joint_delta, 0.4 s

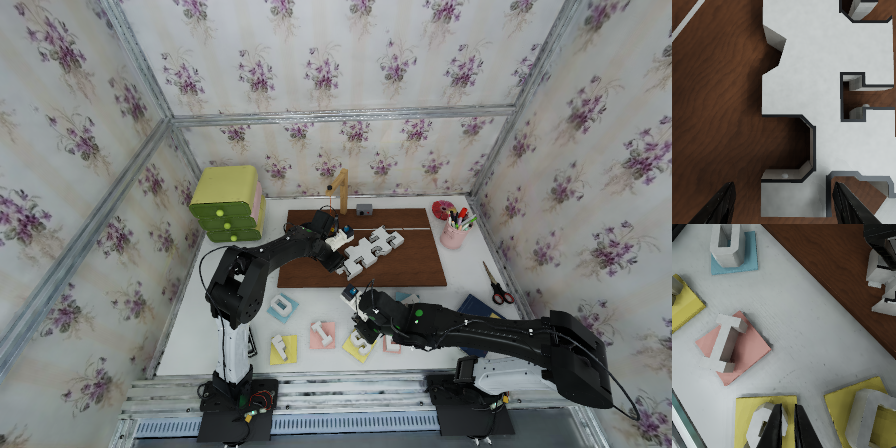R joints 63 74 40 -18 8 11, 168 -16 103, 40 49 -77, 77 -64 -1, 7. L joints -30 116 82 -30 11 22, 396 40 57, 28 -38 -88, -81 -58 0, 67. Camera -124 35 866, 64 0 -77, -2 -100 -2

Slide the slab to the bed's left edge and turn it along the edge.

R500500500500500500501 L493513479519490497501
